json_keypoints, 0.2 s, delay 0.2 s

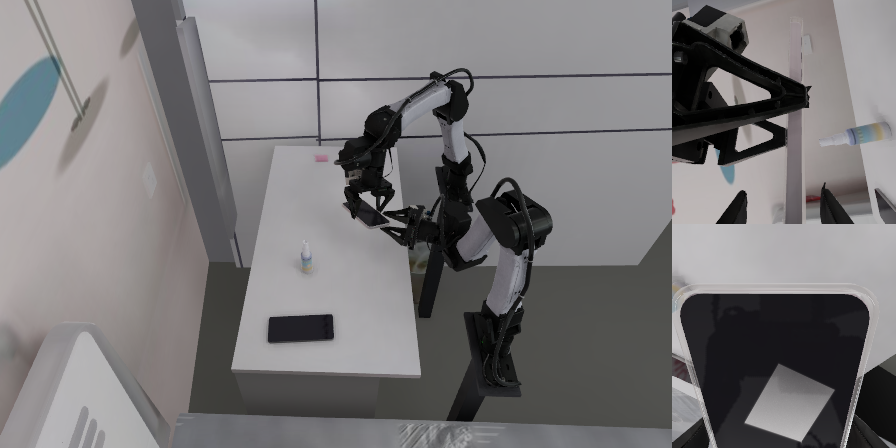R 315 -12 156, 9 27 -96, -85 -49 -21, 79. L 263 27 159, 95 -31 -1, 7 24 -97, 41. Camera 370 914 1032, 2 -71 -71, -100 -3 0
{"right": {"points": [304.8, -44.5, 271.2, 357.0, 11.8, 166.5, 273.0, -36.8, 145.6]}, "left": {"points": [148.9, 64.7, 160.0, 265.0, 34.3, 129.8, 260.6, 19.7, 188.7]}}

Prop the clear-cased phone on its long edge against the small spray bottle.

{"right": {"points": [305.6, -43.7, 269.6, 339.8, 2.0, 160.0, 290.4, -26.8, 148.2]}, "left": {"points": [158.8, 56.9, 154.3, 274.1, 24.0, 123.6, 269.1, 7.9, 181.5]}}
